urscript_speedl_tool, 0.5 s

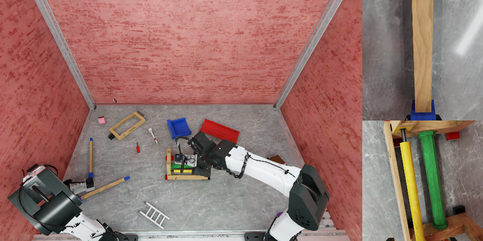R 71 757 371, -26 93 27, 12 -25 96, 45. L -442 857 261, 12 99 3, 44 -3 -90, 16. Camera 885, 1 77 64, 100 -1 0

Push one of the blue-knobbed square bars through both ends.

speedl(in_tool([-0.002, 0.025, -0.048, -0.05, -0.03, 0.51]), a=5) # right
rq_move(130) # right
speedl(in_tool([0.087, -0.087, -0.058, 0.02, -0.01, 0.25]), a=5) # left
rq_move(255) # left
